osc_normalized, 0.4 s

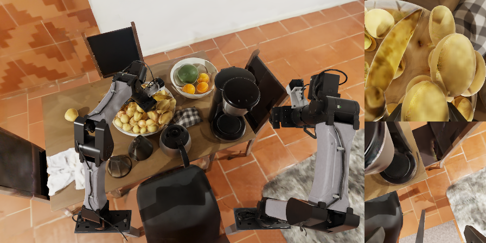R 274 -351 302, 45 2 -89, 1 -100 -2, 92. L 469 138 113, 22 -28 -93, -77 -64 1, 46. Camera -103 4 934, 51 -1 -86, -2 -100 0

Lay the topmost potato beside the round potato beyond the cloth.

[0.000, 0.000, 0.000, 0.000, 0.000, 0.000, -1.00, -0.028, 0.040, 0.219, 0.004, -0.003, 0.016, 0.99]
